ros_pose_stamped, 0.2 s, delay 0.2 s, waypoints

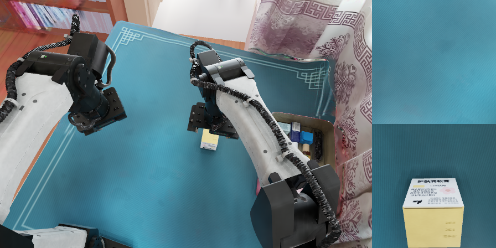R 363 29 86, -1 -1 -100, 11 -99 1, 77. L 285 273 154, 14 2 -99, 68 -73 8, 50. Camera 94 18 699, 40 13 -91, 30 -95 0
right_pose: {position: {x: 0.3628, y: 0.0295, z: 0.0865}, orientation: {x: 0.998, y: 0.056, z: -0.005, w: 0.003}}
right_gripper: {position: 0.0775}
left_pose: {position: {x: 0.2847, y: 0.2732, z: 0.1541}, orientation: {x: 0.927, y: 0.368, z: 0.069, w: 0.016}}
left_gripper: {position: 0.0501}

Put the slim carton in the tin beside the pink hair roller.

right_pose: {position: {x: 0.3702, y: 0.0355, z: 0.0614}, orientation: {x: 0.998, y: 0.056, z: 0.015, w: -0.010}}
right_gripper: {position: 0.0776}
left_pose: {position: {x: 0.2844, y: 0.2731, z: 0.1540}, orientation: {x: 0.928, y: 0.367, z: 0.069, w: 0.014}}
left_gripper: {position: 0.0498}
